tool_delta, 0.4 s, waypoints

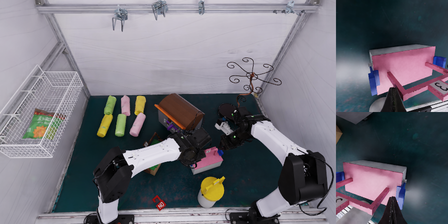R 254 763 431, -40 91 8, 86 34 37, 0. L 129 761 378, 33 90 28, 89 -39 22, 0. Camera 875, 0 76 65, 100 0 0

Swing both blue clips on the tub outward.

R490500521501497501500 L498490519503500500500
